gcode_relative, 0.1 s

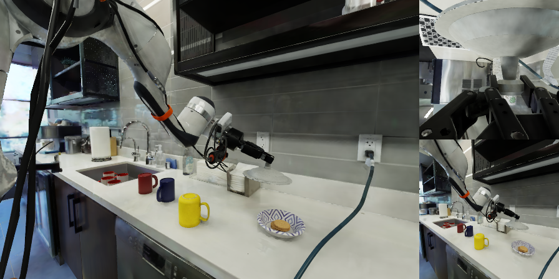R 654 -199 242, 27 -86 -44, 94 32 -5, 33. Camera 109 -429 359, 73 67 -9, 68 -74 0

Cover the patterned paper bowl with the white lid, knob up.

G91 G1 X1.5 Y-6.5 Z-19.5 A-0.2 B-0.2 C-0.6 S0.0
